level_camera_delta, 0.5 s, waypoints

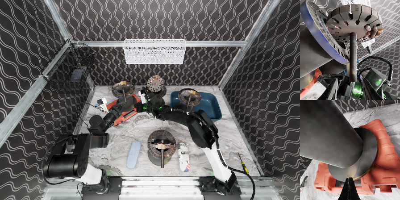R -100 695 510, -74 47 48, 67 55 49, 1. L -166 587 442, 53 -10 84, 38 -86 -34, 44. Camera 800, 0 78 63, 100 0 0

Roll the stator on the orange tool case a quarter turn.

R493502498498498501499 L501494502502501500499
